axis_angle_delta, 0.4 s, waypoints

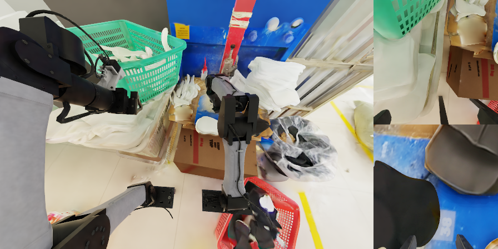R 471 -198 56, 5 -51 -86, -100 -3 -5, 43. L 274 218 311, 49 0 -87, 0 -100 0, 92. Camera 47 -17 583, 51 7 -86, 6 -100 -4

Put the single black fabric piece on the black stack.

right position: 0.1 -0.7 -4.2; rotation: -0.51 0.81 0.29 3.7; gripper: 4.2
